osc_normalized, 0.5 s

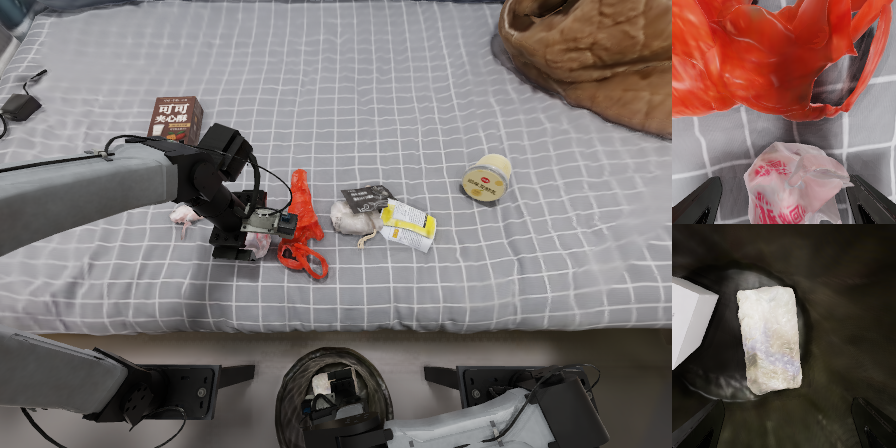R -37 0 139, 21 19 -96, 96 15 24, 92. L 271 164 578, -2 -20 -98, -99 13 -1, 89. Camera 57 -3 1113, 41 1 -91, 0 -100 -1

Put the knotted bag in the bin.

[-0.032, -0.004, 0.445, 0.000, 0.003, -0.001, -1.00, -0.001, 0.001, -0.004, -0.009, 0.001, 0.000, -0.48]
